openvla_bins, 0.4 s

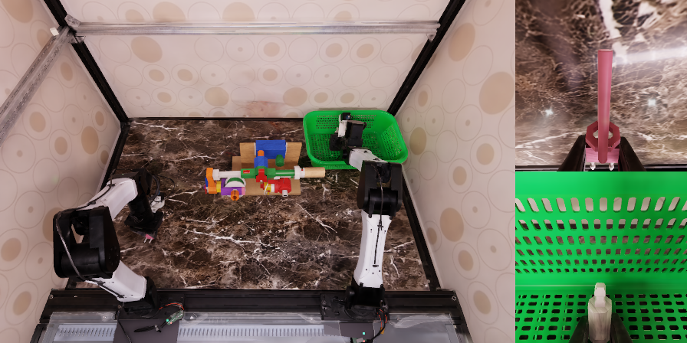R 334 -143 1140, -2 -36 93, 100 1 2, 15. L -357 207 902, -5 72 69, 99 15 -8, 25. Camera 912, 0 -53 -85

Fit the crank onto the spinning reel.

117 137 99 119 111 123 0 143 114 115 160 130 153 0
